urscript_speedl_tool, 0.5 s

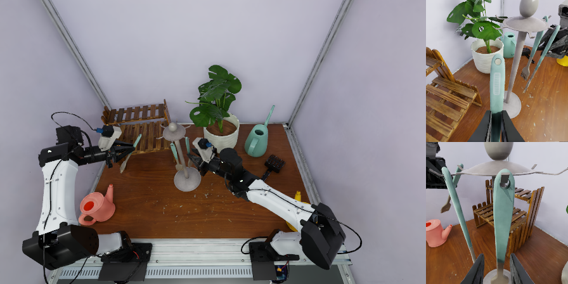R -90 581 404, -83 10 54, 55 1 84, 29. L -316 544 406, 79 36 50, 53 1 -85, 12. Camera 892, -1 78 62, 100 1 0

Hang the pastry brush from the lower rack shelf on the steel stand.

speedl(in_tool([-0.003, 0.005, -0.107, 0.00, 0.00, 0.00]), a=5) # right
rq_move(172) # right
speedl(in_tool([0.002, 0.032, 0.033, -0.03, 0.09, -0.02]), a=5) # left
rq_move(255) # left
